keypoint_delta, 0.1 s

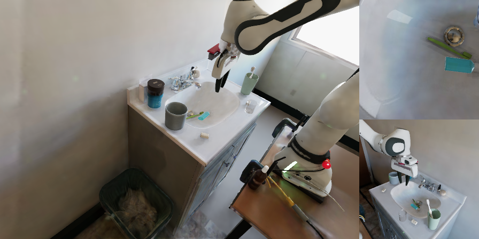R 244 437 729, 5 100 -1, 53 -2 85, 47. Camera 579, 10 66 74, 99 -15 0

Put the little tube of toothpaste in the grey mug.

R497530496530501507497495512
